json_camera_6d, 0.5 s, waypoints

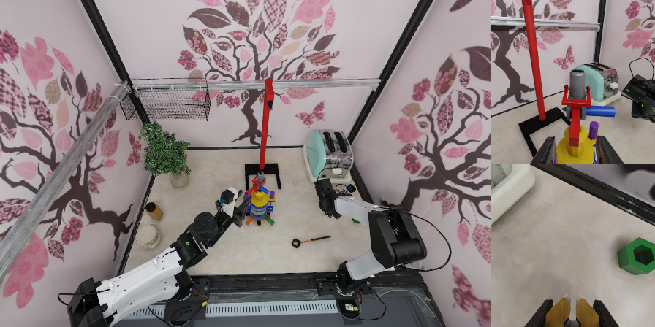R 426 197 917, 59 20 78, 54 63 -57, 34. L -5 114 687, 61 -62 50, 80 46 -40, 34. Camera 894, -1 -65 -76
{"right": {"position": [0.426, 0.197, 0.917], "rotation": [0.602, -0.753, -0.265, 0.536, 0.627, -0.565], "gripper": 0.034}, "left": {"position": [-0.005, 0.114, 0.687], "rotation": [-0.019, -0.637, -0.771, 0.795, 0.458, -0.397], "gripper": 0.034}}

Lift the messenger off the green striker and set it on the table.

{"right": {"position": [0.372, 0.201, 0.943], "rotation": [0.496, -0.837, -0.230, 0.711, 0.544, -0.446], "gripper": 0.000}, "left": {"position": [-0.005, 0.114, 0.687], "rotation": [-0.017, -0.637, -0.771, 0.795, 0.459, -0.397], "gripper": 0.035}}
